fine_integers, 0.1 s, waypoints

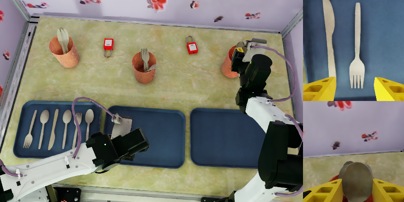R 541 -341 144, 94 -11 -33, -11 -99 3, 31. L 190 75 73, 33 -2 -94, -7 -100 0, 43. Camera 57 -23 879, 34 1 -94, 7 -100 1
54146,-34055,14351,24891,-1098,17722,3130,18957,7492,7349,30815,-1056,5288,4332

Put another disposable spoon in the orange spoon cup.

54533,-33904,14828,24628,-1104,18386,0,18986,7483,7254,30773,-1077,5343,4242
